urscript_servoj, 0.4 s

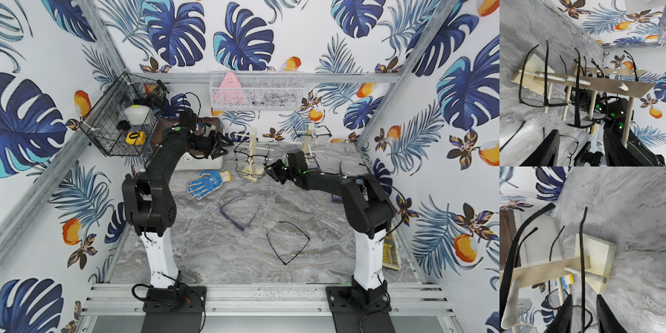R joints 23 122 78 8 -22 65, 495 -28 80, 54 64 -55, -23 -52 -82, 26. L joints -3 119 111 -47 52 -35, 495 145 233, 31 -80 -51, 8 -51 86, 47. Camera -53 61 794, 62 0 -78, 0 -100 0
servoj([0.3970, 2.1349, 1.3579, 0.1467, -0.3892, 1.1345]) # right
rq_move(184) # right
servoj([-0.0491, 2.0783, 1.9412, -0.8244, 0.9100, -0.6140]) # left
rq_move(126) # left

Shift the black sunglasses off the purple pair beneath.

servoj([0.3881, 2.1058, 1.3316, 0.1443, -0.3971, 1.1223]) # right
rq_move(181) # right
rq_move(125) # left
